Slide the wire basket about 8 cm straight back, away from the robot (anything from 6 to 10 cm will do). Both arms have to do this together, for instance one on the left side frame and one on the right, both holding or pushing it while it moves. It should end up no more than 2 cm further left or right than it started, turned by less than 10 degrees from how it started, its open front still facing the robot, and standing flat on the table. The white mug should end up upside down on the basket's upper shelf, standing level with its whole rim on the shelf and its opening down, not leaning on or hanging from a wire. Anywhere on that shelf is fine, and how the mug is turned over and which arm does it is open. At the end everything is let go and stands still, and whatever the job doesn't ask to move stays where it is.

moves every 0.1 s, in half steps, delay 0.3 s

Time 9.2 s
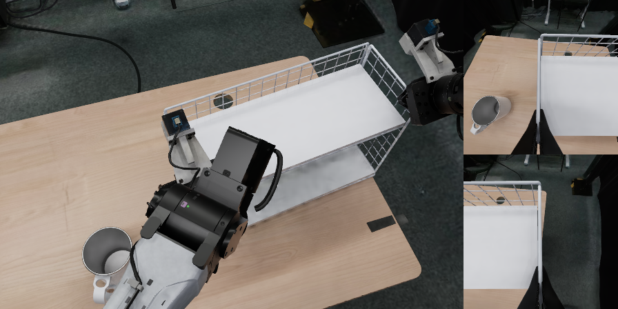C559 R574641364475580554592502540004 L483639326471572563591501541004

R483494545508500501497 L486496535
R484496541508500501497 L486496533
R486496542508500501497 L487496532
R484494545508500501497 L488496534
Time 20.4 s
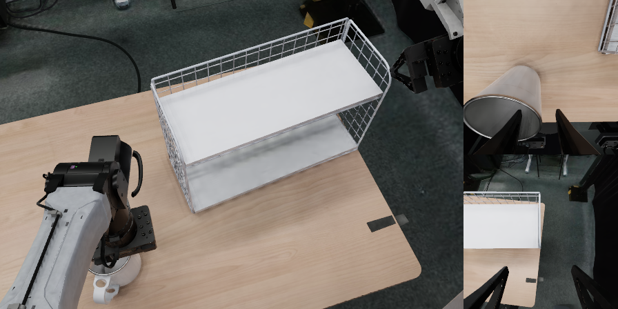C559 R574621365474578556592501540093 L456676306499600497596501528052

L502518505
L503516503
L503514503
L503512503
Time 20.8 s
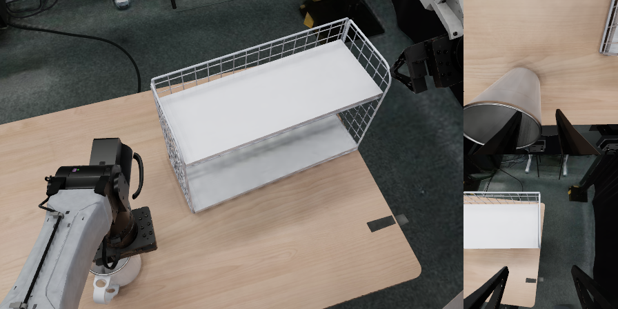C559 R574621365474578556592501540093 L456677306499600498596501528052

L503512503
L502512501
L502512501
L500510500
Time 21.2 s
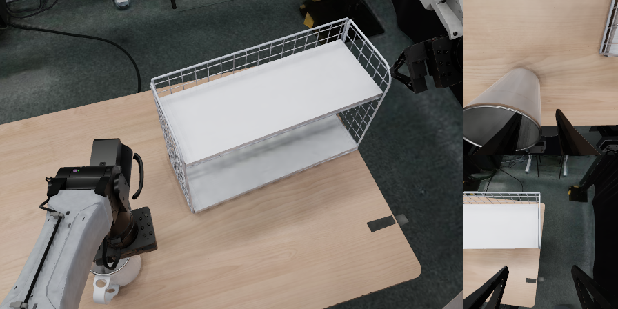C559 R574621365474578556592501540093 L456677307499600498596501528052

L500504500
hold
hold
hold
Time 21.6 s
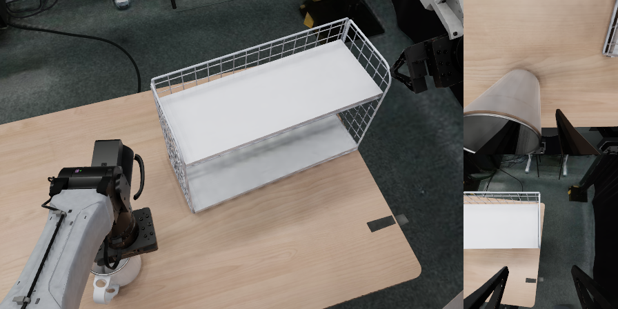C559 R574621365474578556592501540093 L456679307499600497596501528052

L500498500500498500460
L500498500500498500460
L500498500500500500466
L500498500500500500487
